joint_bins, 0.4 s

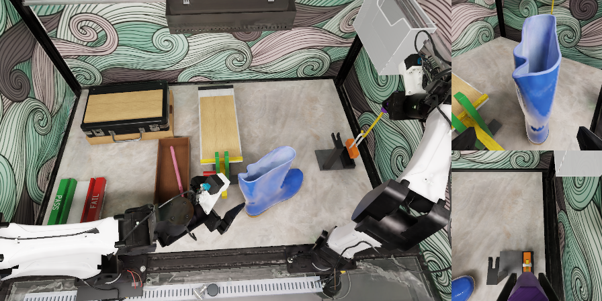R joints -40 87 97 -65 -27 -32, 327 -479 313, 69 2 -72, 1 -100 -1, 20. L joints -80 64 36 9 -24 -7, 135 -40 228, 56 -77 -30, -81 -59 -1, 90. Camera -124 -23 853, 52 -2 -85, -5 -100 -1

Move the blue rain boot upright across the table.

128 128 128 128 128 128 0 124 130 125 137 126 128 245
